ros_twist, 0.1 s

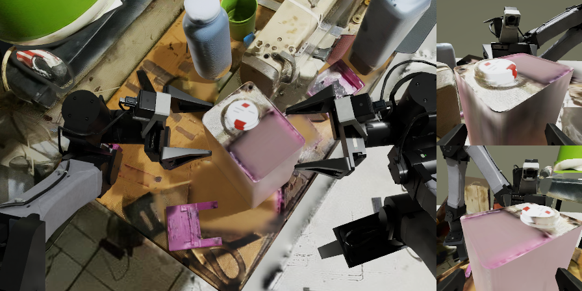R 179 -161 217, 22 97 0, 97 -22 1, 89. L 246 -26 209, -37 -93 0, -93 37 2, 77. Camera 7 -11 853, 30 -4 -95, -32 -94 -6

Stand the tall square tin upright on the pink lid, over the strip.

right_twist: {linear: {x: 0.000, y: 0.000, z: 0.000}, angular: {x: 0.00, y: 0.00, z: 0.00}}
right_gripper: {position: 0.090}
left_twist: {linear: {x: 0.004, y: 0.003, z: -0.001}, angular: {x: 0.00, y: 0.00, z: 0.00}}
left_gripper: {position: 0.078}
